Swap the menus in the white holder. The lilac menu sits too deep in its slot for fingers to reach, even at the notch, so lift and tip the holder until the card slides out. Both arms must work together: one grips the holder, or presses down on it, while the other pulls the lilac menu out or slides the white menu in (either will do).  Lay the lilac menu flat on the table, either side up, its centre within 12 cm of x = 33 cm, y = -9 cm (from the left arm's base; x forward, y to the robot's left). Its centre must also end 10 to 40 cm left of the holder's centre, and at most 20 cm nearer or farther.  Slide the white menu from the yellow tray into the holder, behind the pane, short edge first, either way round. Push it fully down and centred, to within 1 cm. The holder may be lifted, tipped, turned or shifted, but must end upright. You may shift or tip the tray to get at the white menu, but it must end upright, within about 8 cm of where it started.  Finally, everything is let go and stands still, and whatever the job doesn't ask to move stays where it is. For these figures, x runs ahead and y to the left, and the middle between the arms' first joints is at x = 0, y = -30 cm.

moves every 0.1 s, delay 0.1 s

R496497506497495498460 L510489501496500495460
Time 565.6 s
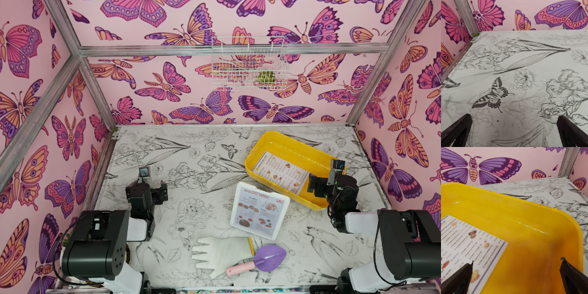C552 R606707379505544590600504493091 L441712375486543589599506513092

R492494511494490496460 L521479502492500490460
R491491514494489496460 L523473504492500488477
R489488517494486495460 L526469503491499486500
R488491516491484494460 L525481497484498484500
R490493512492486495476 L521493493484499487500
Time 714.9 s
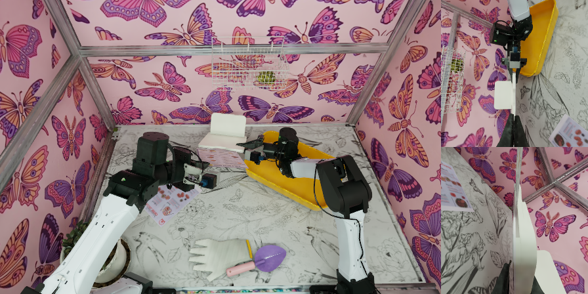C552 R521689402403511523504419558012 L497654354570552549489575435000

R496502495495499501490 L506504497
R496502497497499500490 L505502496
R497503498 L505502495
R497503498 L505502495
R497503498 L505502495
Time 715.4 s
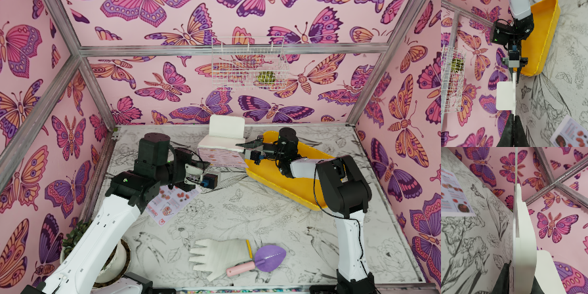C552 R520689401403511521505421561012 L497655355569552550490576436000

R497504498 L505502495
R497504498 L505502495
R497503498 L505502495
R497504498 L504501495
R497504498 L503501495
R498504499 L502500495
R498504499 L502500495
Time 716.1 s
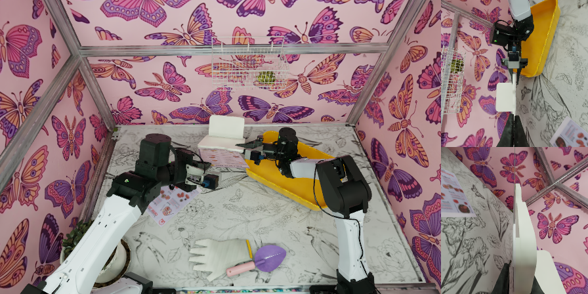C552 R520689401403511521504421561012 L498655355570551550490576436000

R498503499 L502499495
R498503499 L502500495
R498504499 L502500496
R498503499 L501500496
R498504499 L501500497
R498504499 L501500496
R498504499 L501500497
R498504499 L501500497
R498504499 L501500497
R498503499 L501500497
R499504500 L501500497
R500503500 L501500497
R500503501 L500500497
R500503501 L500500498
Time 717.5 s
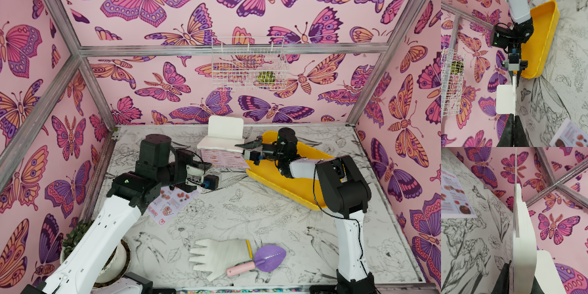C552 R520689401403511520504421562012 L498655354571551549490576436000

R500503501
R500503501
R500503501
R500503501
R500502501
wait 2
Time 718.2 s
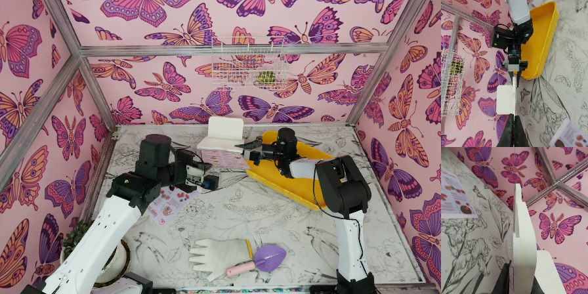C552 R519689401403511520504422562012 L498655354571551549490576435000

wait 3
R501500501498501501490
R501500500495501501490
R501500500494501502490
R501500500494501502490
R501500500495501501490
